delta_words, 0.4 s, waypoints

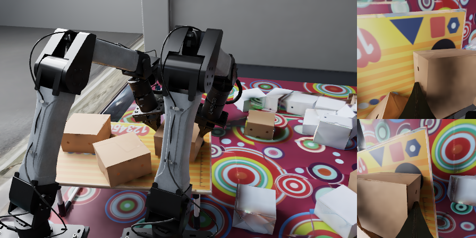R 76 515 793, -21 95 21, 94 26 -23, 0. L -63 517 821, 30 95 5, 92 -28 -26, 0. Camera 579, 0 50 86, 100 0 0

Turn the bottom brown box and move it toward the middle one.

R left 10 up 20 near 50 tipaway 1 cw 17 L right 22 up 20 near 4 tipaway 2 cw 18 tipright 2
